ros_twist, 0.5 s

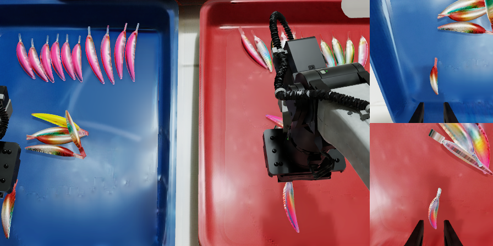R 342 -160 63, 3 1 -100, 7 -100 -1, 25. L 315 264 94, 8 1 -100, -9 -100 -2, 25. Camera 10 3 859, 46 -1 -89, -1 -100 0

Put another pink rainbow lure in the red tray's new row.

right_twist: {linear: {x: 0.089, y: -0.045, z: -0.011}, angular: {x: 0.00, y: 0.05, z: 0.61}}
right_gripper: {position: 0.025}
left_twist: {linear: {x: 0.105, y: -0.083, z: -0.009}, angular: {x: 0.01, y: 0.01, z: -1.49}}
left_gripper: {position: 0.025}
